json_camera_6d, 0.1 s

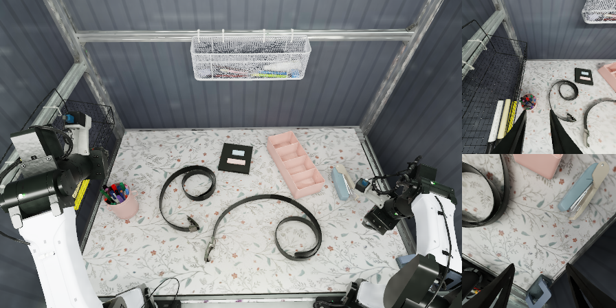R 444 191 806, -10 39 92, 74 -59 33, 79. L -328 2 635, -5 -26 96, 100 -3 5, 34. Camera 898, -1 -62 -78
{"right": {"position": [0.444, 0.191, 0.806], "rotation": [-0.667, -0.709, 0.228, 0.738, -0.587, 0.332], "gripper": 0.079}, "left": {"position": [-0.328, 0.002, 0.635], "rotation": [-0.012, -0.964, -0.265, 0.999, -0.025, 0.045], "gripper": 0.034}}

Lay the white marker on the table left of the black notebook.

{"right": {"position": [0.461, 0.230, 0.783], "rotation": [-0.813, -0.502, 0.295, 0.582, -0.667, 0.465], "gripper": 0.078}, "left": {"position": [-0.375, 0.021, 0.616], "rotation": [0.023, -0.976, -0.218, 1.000, 0.019, 0.020], "gripper": 0.034}}
